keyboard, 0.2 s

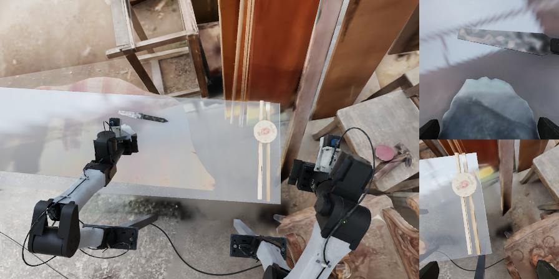R 277 723 64, 10 89 44, 98 -2 -19, 92. L -342 1035 220, 2 76 65, 100 0 -3, 92. Camera 1048, 0 98 20, 100 0 0

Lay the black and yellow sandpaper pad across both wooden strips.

-
